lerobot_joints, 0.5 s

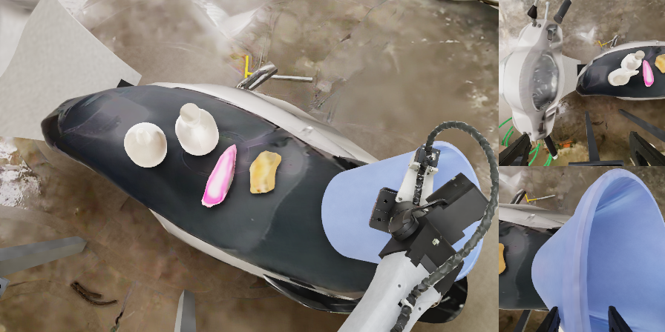R joints -21 119 99 -46 1 -32, 461 -416 1113, 38 -17 -91, 13 -96 24, 46. L joints 12 77 99 -84 6 12, 275 271 1321, 48 -1 -87, -3 -100 -1, 93. Camera 280 -104 1853, 16 -6 -99, 44 -89 13
{"right_j1.pos": -21.5, "right_j2.pos": 118.7, "right_j3.pos": 98.9, "right_j4.pos": -45.9, "right_j5.pos": 1.2, "right_j6.pos": -32.1, "right_grip.pos": 49, "left_j1.pos": 12.2, "left_j2.pos": 76.7, "left_j3.pos": 99.0, "left_j4.pos": -84.0, "left_j5.pos": 6.3, "left_j6.pos": 12.4, "left_grip.pos": 100}

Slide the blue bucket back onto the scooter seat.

{"right_j1.pos": -21.6, "right_j2.pos": 117.2, "right_j3.pos": 97.5, "right_j4.pos": -45.6, "right_j5.pos": 4.2, "right_j6.pos": -31.4, "right_grip.pos": 49, "left_j1.pos": 12.2, "left_j2.pos": 76.7, "left_j3.pos": 99.0, "left_j4.pos": -84.0, "left_j5.pos": 6.3, "left_j6.pos": 12.4, "left_grip.pos": 100}
